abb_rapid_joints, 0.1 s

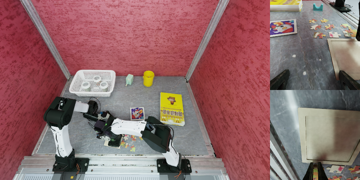R joints 70 116 86 -62 0 -13, 124 41 34, -3 -4 -100, 99 -12 -2, 7. L joints -10 117 53 -31 67 95, 258 104 15, -19 -90 -40, -98 20 1, 93. Camera -118 -66 866, 63 0 -78, 1 -100 1
T_ROB_R: MoveAbsJ [69.8,116.2,85.8,-61.9,-0.3,-13.2], vmax, fine, tool0;
T_ROB_R: g_MoveTo 7.3;
T_ROB_L: MoveAbsJ [-10.2,116.9,53.5,-31.4,66.7,94.6], vmax, fine, tool0;
T_ROB_L: g_MoveTo 92.9;

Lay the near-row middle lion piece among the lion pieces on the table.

T_ROB_R: MoveAbsJ [67.3,107.4,73.5,-57.2,0.3,-14.2], vmax, fine, tool0;
T_ROB_R: g_MoveTo 0.7;
T_ROB_L: MoveAbsJ [-10.3,116.9,52.7,-29.3,63.8,95.0], vmax, fine, tool0;
T_ROB_L: g_MoveTo 93.1;
